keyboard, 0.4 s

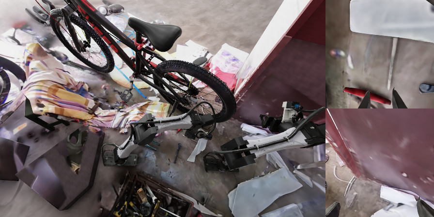R 535 607 312, 8 56 83, 100 -1 -9, 92. L 182 840 317, 12 99 10, -41 15 -90, 25. Camera 916, 0 86 51, 100 0 0

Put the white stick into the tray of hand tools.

L> a1 f11 s1 x1
